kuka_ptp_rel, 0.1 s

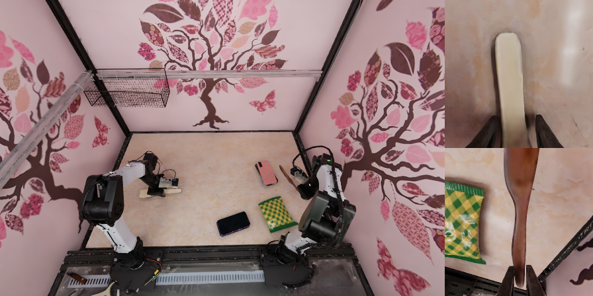R joints -30 88 65 -67 0 -57, 225 -437 104, 1 0 -100, 45 -89 1, 11. L joints -2 103 61 -47 13 87, 307 251 20, 1 -22 -98, -100 0 -1, 39. Camera -127 -41 893, 64 -2 -77, -3 -100 0

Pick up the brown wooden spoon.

R: PTP_REL {A1 3.13, A2 0.78, A3 0.78, A4 0.03, A5 -0.05, A6 0.89}
R: GRIP(0.0)
L: PTP_REL {A1 0.00, A2 0.28, A3 0.19, A4 -0.08, A5 -0.01, A6 0.02}
L: GRIP(18.4)
